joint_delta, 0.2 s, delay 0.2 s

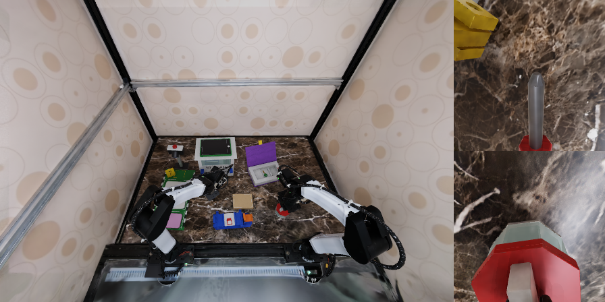R joints 21 78 47 -59 0 93, 191 -231 67, 0 0 -100, -95 -32 0, 16. L joints -35 93 52 -31 -15 22, 297 146 50, 40 3 -92, -75 -56 -35, 16. Camera -130 60 887, 64 -1 -76, -1 -100 0

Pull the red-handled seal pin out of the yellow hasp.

R500498500500501500499 L459570611305579271495
